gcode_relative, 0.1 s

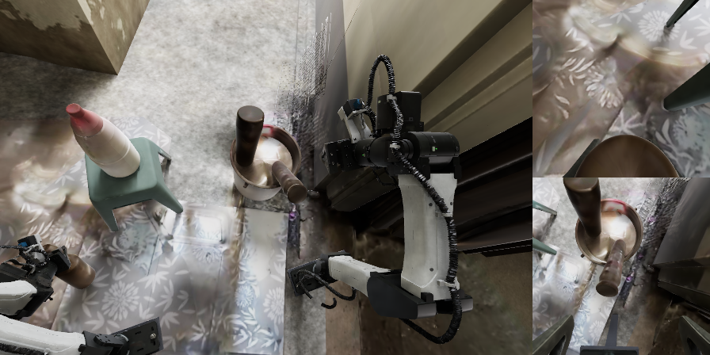R 272 -347 644, 46 -1 -89, 0 -100 1, 94. L 333 512 194, 68 7 -73, 14 -99 3, 42. Camera 82 -6 1149, 31 -25 -91, -31 -94 15

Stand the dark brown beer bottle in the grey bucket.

T2 G91 G1 X0.3 Y-0.1 Z-0.7 A0.0 B0.4 C-0.1 S0.0
